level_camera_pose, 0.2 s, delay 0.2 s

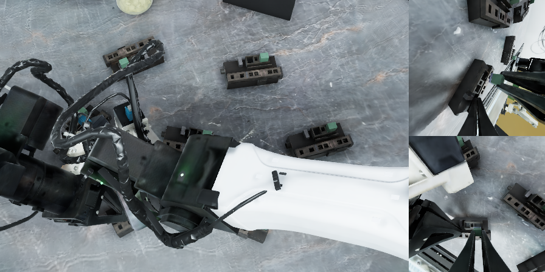R -69 638 177, -29 92 26, 87 15 46, 13. L -111 663 149, 72 68 -14, 66 -73 -17, 0. Camera 701, 1 93 37, 100 -1 0
R483660294471592526587515546013 L472666287572568486566427483000

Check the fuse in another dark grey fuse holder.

R482661293468592524586517548005 L468671285565574485573433486000
